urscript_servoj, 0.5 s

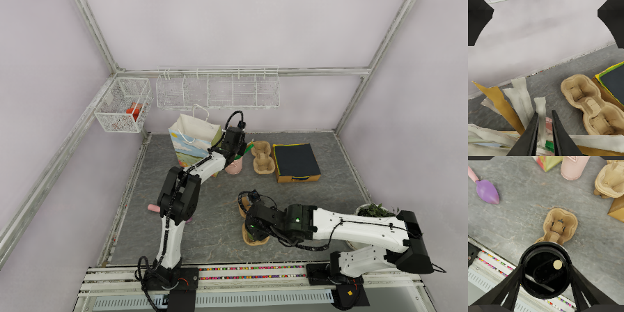R joints 74 80 66 -52 22 40, 150 -17 166, 46 26 -85, 49 -87 0, 70. L joints -28 120 93 -3 -10 3, 545 35 161, 82 -26 -51, -37 -92 -12, 20. Camera -119 76 875, 63 -2 -78, -3 -100 0
servoj([1.2942, 1.3929, 1.1460, -0.9106, 0.3861, 0.6923]) # right
rq_move(61) # right
servoj([-0.4962, 2.0969, 1.6219, -0.0511, -0.1667, 0.0458]) # left
rq_move(200) # left

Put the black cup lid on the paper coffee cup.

servoj([1.2885, 1.3914, 1.1205, -0.8953, 0.3892, 0.6958]) # right
rq_move(72) # right
servoj([-0.4922, 2.1092, 1.6594, -0.0597, -0.1627, 0.0568]) # left
rq_move(198) # left
